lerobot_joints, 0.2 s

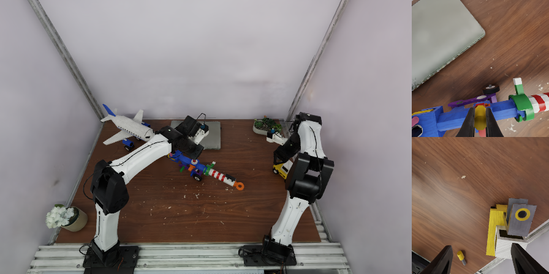R joints -20 118 108 -84 -10 -59, 366 -405 138, 0 17 -98, 63 -77 -14, 68. L joints -40 117 107 -51 0 1, 393 -22 165, 38 -32 -87, -65 -76 0, 14. Camera -120 -53 896, 63 -1 -78, -1 -100 1
{"right_j1.pos": -20.4, "right_j2.pos": 117.9, "right_j3.pos": 108.5, "right_j4.pos": -84.5, "right_j5.pos": -10.2, "right_j6.pos": -58.8, "right_grip.pos": 72, "left_j1.pos": -40.0, "left_j2.pos": 117.0, "left_j3.pos": 107.4, "left_j4.pos": -51.1, "left_j5.pos": 0.3, "left_j6.pos": 1.1, "left_grip.pos": 15}

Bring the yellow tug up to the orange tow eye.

{"right_j1.pos": -23.1, "right_j2.pos": 117.2, "right_j3.pos": 108.1, "right_j4.pos": -81.8, "right_j5.pos": -4.4, "right_j6.pos": -60.2, "right_grip.pos": 73, "left_j1.pos": -40.0, "left_j2.pos": 117.0, "left_j3.pos": 107.4, "left_j4.pos": -51.2, "left_j5.pos": 0.3, "left_j6.pos": 1.1, "left_grip.pos": 14}
